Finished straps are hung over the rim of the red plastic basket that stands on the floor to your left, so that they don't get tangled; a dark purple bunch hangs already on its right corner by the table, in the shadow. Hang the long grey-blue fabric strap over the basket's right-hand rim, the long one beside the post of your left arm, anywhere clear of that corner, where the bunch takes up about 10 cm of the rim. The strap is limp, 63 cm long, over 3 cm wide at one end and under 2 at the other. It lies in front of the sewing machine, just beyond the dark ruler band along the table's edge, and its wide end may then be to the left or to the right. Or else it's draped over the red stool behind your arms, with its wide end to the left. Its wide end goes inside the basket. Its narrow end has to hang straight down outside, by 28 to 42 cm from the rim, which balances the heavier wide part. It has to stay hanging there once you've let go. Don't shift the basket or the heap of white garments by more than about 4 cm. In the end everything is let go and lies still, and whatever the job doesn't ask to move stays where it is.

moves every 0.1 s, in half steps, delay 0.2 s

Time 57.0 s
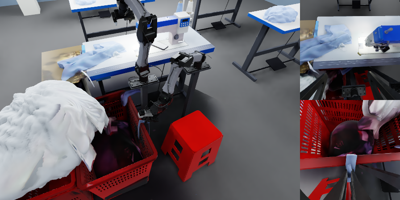C548 R494749418438578489469489594010 L458630537481587546593501536092

R507510493
R504504495
R501500494
R499500496
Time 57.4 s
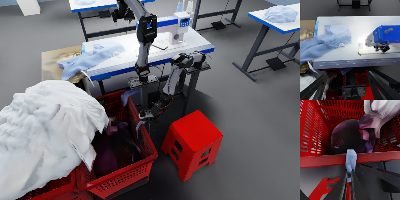C548 R495751418439578489469489594010 L458630537481587546593501536092

hold
hold
hold
hold
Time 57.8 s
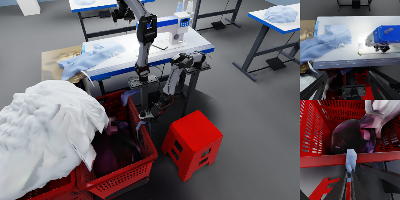C548 R495751417439578488468490594010 L458630537481587546593501536092

hold
hold
hold
hold
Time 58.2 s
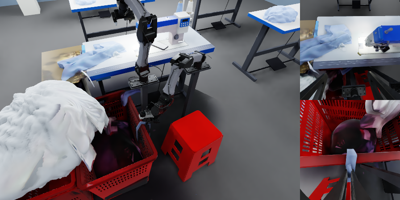C548 R495751417439579487468491594010 L458630537481587546593501536092

hold
hold
hold
hold
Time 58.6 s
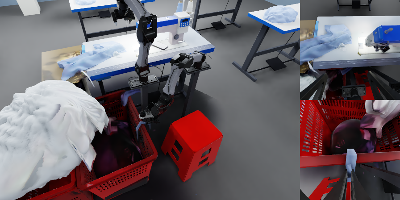C548 R495751417439579487468491594010 L458630537481587546593501536092

R500498500500500500517
R500498500500500500517
R500498500500500500510
hold
hold
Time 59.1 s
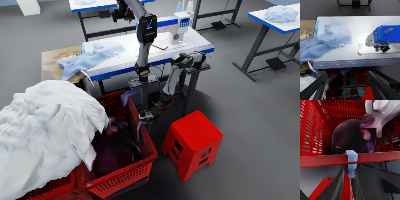C548 R495751417439579487468491594026 L458630537481587546593501536092

hold
R508482502500500500508
R517466503500500500508
R531438506500500500515
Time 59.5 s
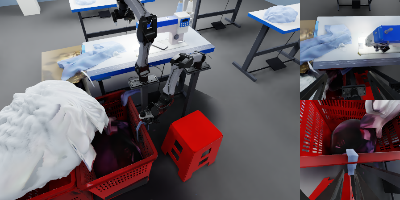C548 R495751417439579487468491594029 L458630537481587546593501536092

R537404502497500502512
R534356489493500504516
R529330485491502508510
R531330496494502506515
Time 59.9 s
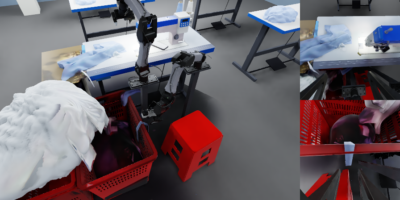C548 R502746420442580488467489594049 L458630537481587546593501536092

R538344510499504503510
R539372522506504501512
R538392528507504500507
R529430529510504501500
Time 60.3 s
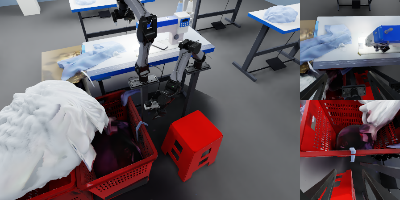C548 R505722416440578483466495594066 L458630537481587546593501536092

R519458528510506501500
R512476525508506502500
R508478523508506502500
R506476520507504503500
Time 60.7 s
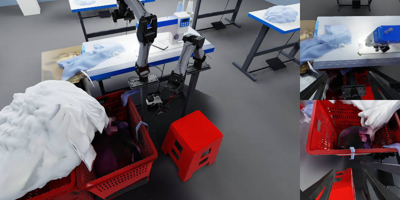C548 R508716417441579484466494594069 L458630537481587546593501536092

R504474517505504504500
R503472512503504505500
R501474504
R499484503
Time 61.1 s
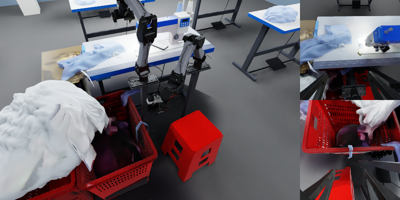C548 R509715420441579487467491594069 L458630537481587546593501536092

hold
R499504503
R501504502
hold
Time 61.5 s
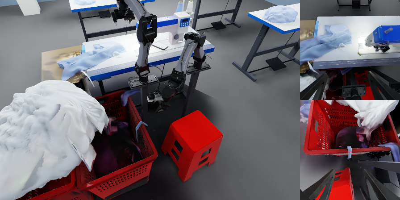C548 R509713420439578487468491594069 L458630537481587546593501536092

hold
hold
hold
hold
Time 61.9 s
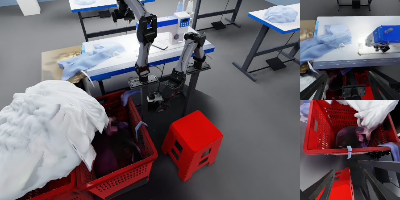C548 R509713420439578488468490594069 L458630537481587546593501536092

hold
hold
hold
hold
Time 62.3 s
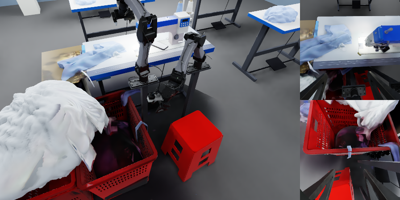C548 R509713420439578488468490594069 L458630537481587546593501536092

hold
hold
hold
hold
